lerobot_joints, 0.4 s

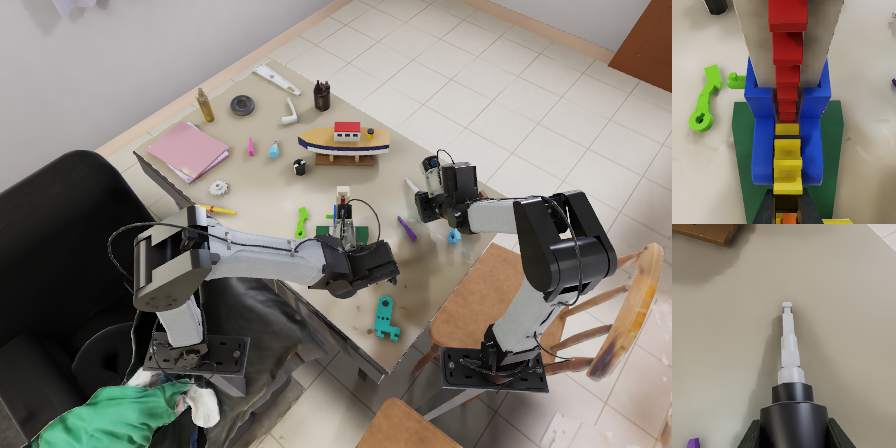R joints 15 99 43 10 -5 -5, 399 -190 41, 65 26 -71, 37 -93 0, 36. L joints -72 100 63 -37 -46 -67, 221 13 100, 74 3 -67, 3 -100 -1, 14. Camera -189 0 857, 53 3 -85, 5 -100 -1
{"right_j1.pos": 14.8, "right_j2.pos": 99.0, "right_j3.pos": 42.9, "right_j4.pos": 10.4, "right_j5.pos": -4.9, "right_j6.pos": -5.1, "right_grip.pos": 39, "left_j1.pos": -72.3, "left_j2.pos": 99.8, "left_j3.pos": 63.0, "left_j4.pos": -36.9, "left_j5.pos": -45.9, "left_j6.pos": -67.1, "left_grip.pos": 15}

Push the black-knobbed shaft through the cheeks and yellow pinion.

{"right_j1.pos": 12.7, "right_j2.pos": 96.6, "right_j3.pos": 51.7, "right_j4.pos": -2.8, "right_j5.pos": -19.9, "right_j6.pos": -21.8, "right_grip.pos": 0, "left_j1.pos": -72.3, "left_j2.pos": 99.8, "left_j3.pos": 63.0, "left_j4.pos": -36.9, "left_j5.pos": -45.9, "left_j6.pos": -67.1, "left_grip.pos": 0}
